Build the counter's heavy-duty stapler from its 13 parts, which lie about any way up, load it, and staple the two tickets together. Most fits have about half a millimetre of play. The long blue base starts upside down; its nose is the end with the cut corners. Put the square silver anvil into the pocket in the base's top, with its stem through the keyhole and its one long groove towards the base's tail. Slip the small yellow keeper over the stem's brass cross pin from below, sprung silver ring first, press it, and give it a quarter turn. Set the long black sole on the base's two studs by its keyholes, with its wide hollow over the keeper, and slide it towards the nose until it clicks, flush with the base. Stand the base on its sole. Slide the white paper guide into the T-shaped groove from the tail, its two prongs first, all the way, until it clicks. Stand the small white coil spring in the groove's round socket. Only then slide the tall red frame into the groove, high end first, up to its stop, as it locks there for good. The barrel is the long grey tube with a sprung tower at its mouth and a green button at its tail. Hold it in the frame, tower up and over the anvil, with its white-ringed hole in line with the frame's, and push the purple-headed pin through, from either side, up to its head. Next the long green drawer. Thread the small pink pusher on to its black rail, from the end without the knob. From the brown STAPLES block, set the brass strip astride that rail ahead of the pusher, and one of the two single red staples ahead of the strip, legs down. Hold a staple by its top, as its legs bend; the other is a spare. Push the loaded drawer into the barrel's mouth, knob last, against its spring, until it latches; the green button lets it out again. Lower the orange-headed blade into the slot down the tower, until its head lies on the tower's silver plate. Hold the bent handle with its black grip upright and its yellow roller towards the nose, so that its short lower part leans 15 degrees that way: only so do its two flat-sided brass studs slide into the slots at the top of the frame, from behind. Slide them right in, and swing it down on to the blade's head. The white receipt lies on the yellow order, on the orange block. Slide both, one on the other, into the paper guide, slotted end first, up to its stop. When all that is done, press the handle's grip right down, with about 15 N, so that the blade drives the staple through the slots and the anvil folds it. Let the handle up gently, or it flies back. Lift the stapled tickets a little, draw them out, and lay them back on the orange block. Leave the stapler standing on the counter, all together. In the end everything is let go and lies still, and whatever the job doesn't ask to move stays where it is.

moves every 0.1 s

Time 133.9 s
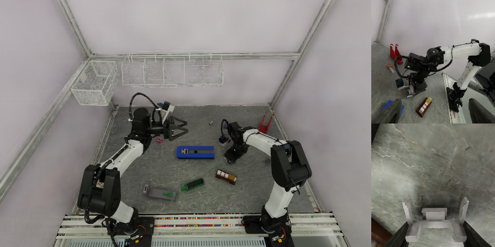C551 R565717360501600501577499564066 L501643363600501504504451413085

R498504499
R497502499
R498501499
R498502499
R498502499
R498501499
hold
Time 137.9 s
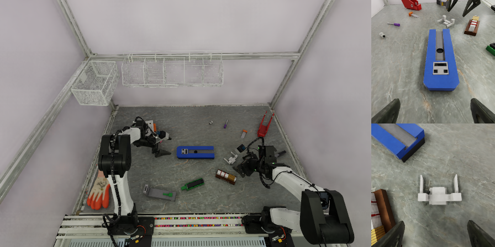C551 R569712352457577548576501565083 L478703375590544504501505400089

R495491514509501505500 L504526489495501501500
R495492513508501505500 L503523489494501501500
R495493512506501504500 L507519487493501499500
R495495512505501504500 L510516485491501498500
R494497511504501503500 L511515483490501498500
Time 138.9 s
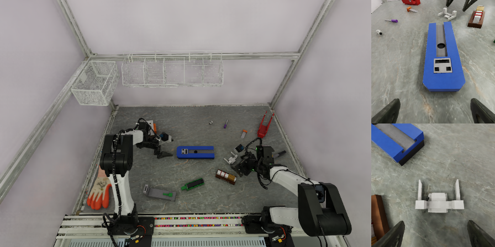C551 R568714354456574550575501566083 L480708375589546505500510400089

R498491508505501503500 L503511484490501498500
R498493507504501502500 L503510485490501498500
R499494505503501502500 L503509486491501498500
R499496503 L502506489493501498500
R499497501 L502501492495500498500
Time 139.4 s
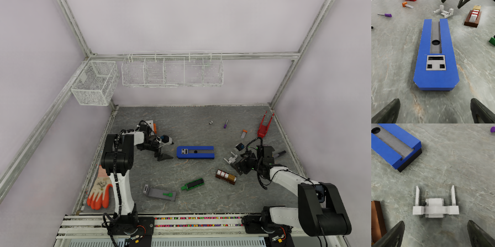C551 R567713356455572553576500565083 L481711372589546502500504400089

L501498497498500498500
L501497499
L501496501
L501496501
L501496501
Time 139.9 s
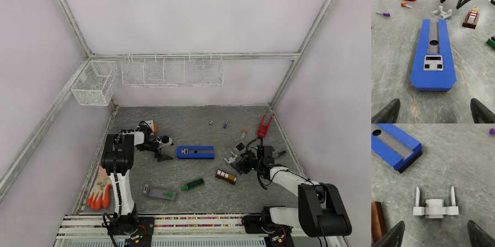C551 R567712356455571554576500565083 L481712371589546500500501400089

L501497501
L500498501
hold
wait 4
R498504505 L507503503
R496507510501501500500 L515506504
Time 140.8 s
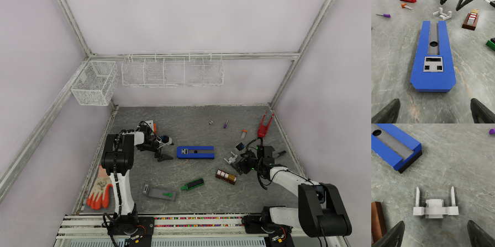C551 R567713357455571554576500565083 L482711371589545500500501400089

R496507510 L514506504
R495507511 L514508503
R496506512503501499500 L511509504
R497506511 L509510503
R498507508 L509510503
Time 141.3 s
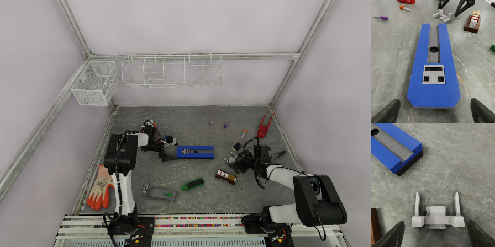C551 R565715359453571553576500566083 L487712372590544500499501400089

R499507507500501499500 L509510503
R498508506 L508511503
R499507505 L506511502
R499503505 L505512502500500501500
R501501506 L505512501
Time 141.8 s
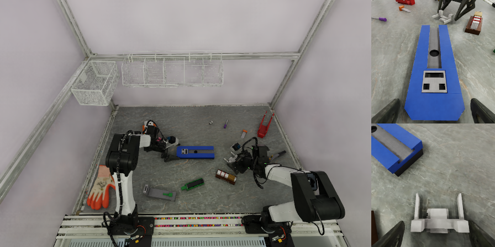C551 R564717359453571553575501566083 L490713372590543500499501400089

R501502505 L507512500
R501502505 L506511500
R501502504 L503509501
R501502504 L501508502
R501500503 L499508502
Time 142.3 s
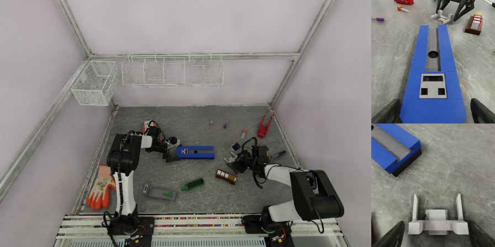C551 R564718360454571553576500565083 L492714371590543499498501400089

R501499503 L499508501
R500499502 L499508501
R500499502 L499507501
R500499502 L499506501
L499504501
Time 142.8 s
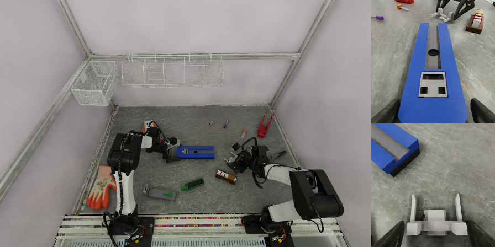C551 R564718360455571553576500565083 L492716371590543499499501400089

R500498501 L499503501
R500498501 L499502501
R500498501 L499502501
R500498501
R500498501
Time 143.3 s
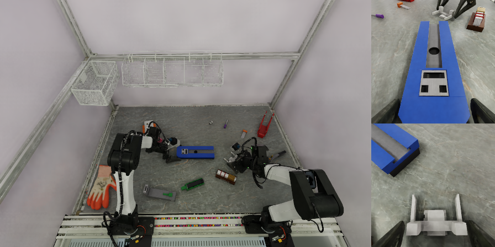C551 R564718360455571554576500565083 L492716372590544500499502400089

hold
hold
hold
hold
R500500500500500500460 L500499500499501500460
R500500500500500500460 L500499500499501500460
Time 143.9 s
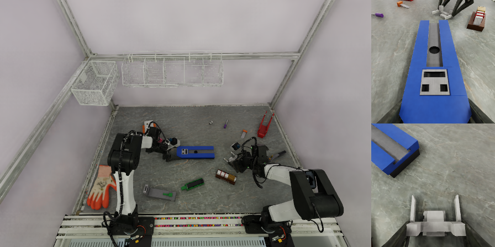C551 R564718360455571554576500565066 L492717371590544500499501400072

R500500500500500500460 L500499500500500500460
R500500500500500500460 L501499500500500500460
R500500500500500500460 L501499500500500500460
hold
R499492497499498500490
R497483495499497500490
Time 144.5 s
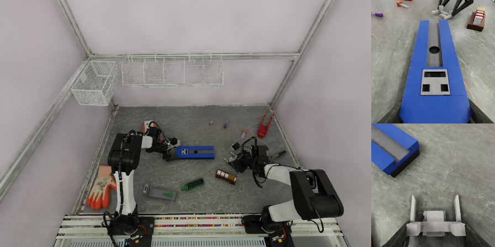C551 R564717360455571553576500565066 L492717371590545499499501400072

R496480496499489500490
R495482497500481500490
R491490497498475500490
R489497494497472500490
R482502491496469501490
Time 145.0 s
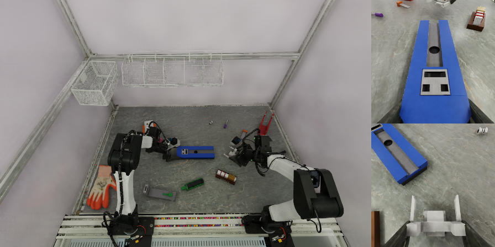C551 R562708364445570545561497579066 L492717371590545499499501400072

R479502491496468501490
R477503492496468501490
R477503493497468501490
R478505492496469501490
R477507489495469501490
